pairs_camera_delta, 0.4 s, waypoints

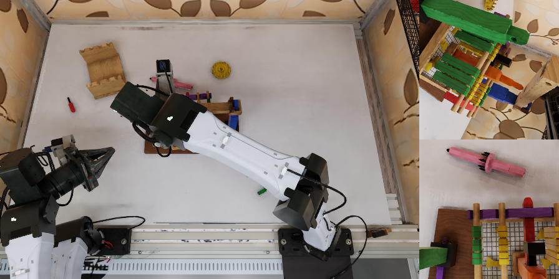R -98 -83 698, -8 -34 94, 100 -7 6, 11. L -241 29 692, 65 -50 57, 7 -70 -71, 0. Camera 856, 0 -33 -94

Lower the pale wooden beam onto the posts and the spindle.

R: position x=-2 y=-1 z=+3 rotation rx=+0.7 ry=+1.5 rz=+0.6 grip=-11 | L: position x=+0 y=+0 z=+0 rotation rx=+0.0 ry=+0.1 rz=-0.4
